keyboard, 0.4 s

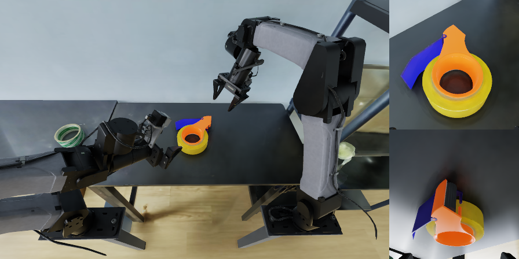R 113 420 463, -32 93 -17, 67 10 -74, 70. L -73 440 307, 62 46 63, 71 2 -70, 91. Camera 551, 1 78 62, 100 -2 0

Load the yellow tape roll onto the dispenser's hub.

R> a1
